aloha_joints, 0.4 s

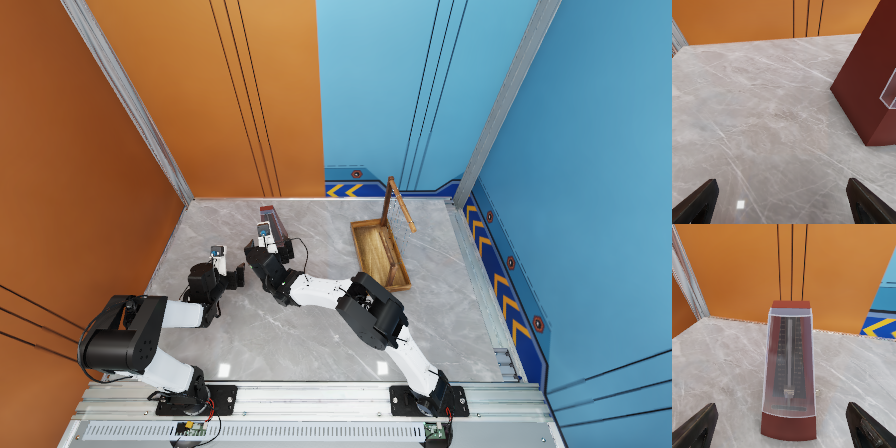R joints 59 126 91 19 42 13, 409 150 168, 94 26 -22, 26 -97 -2, 93. L joints -2 90 21 43 -1 3, 382 300 61, 90 0 -44, -2 -100 -6, 93. Camera -125 -70 881, 64 1 -77, 0 -100 -1
[-0.033, 1.575, 0.362, 0.758, -0.024, 0.052, 1.00, 1.025, 2.206, 1.589, 0.335, 0.736, 0.224, 1.00]

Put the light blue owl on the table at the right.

[-0.033, 1.575, 0.362, 0.758, -0.024, 0.052, 1.00, 1.093, 2.203, 1.759, -0.391, 0.790, 0.711, 0.92]
